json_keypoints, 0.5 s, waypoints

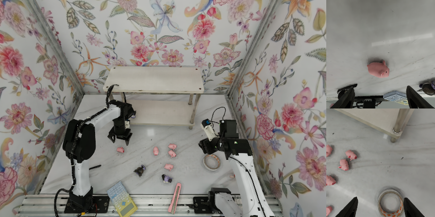R 245 -270 174, 51 24 -83, 43 -91 0, 66. L 296 184 70, -28 9 -95, -21 -98 -3, 76. Camera -125 -57 876, 64 0 -77, 0 -100 0
{"right": {"points": [183.9, -298.2, 273.0, 226.6, -231.2, 173.4, 263.0, -308.7, 173.7]}, "left": {"points": [329.6, 173.2, 184.7, 285.6, 137.0, 68.6, 305.6, 231.1, 71.6]}}

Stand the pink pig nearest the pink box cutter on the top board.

{"right": {"points": [183.9, -298.2, 273.0, 226.5, -231.0, 173.4, 263.1, -308.9, 173.7]}, "left": {"points": [313.9, 174.2, 145.2, 262.4, 148.1, 29.5, 302.9, 235.0, 31.7]}}
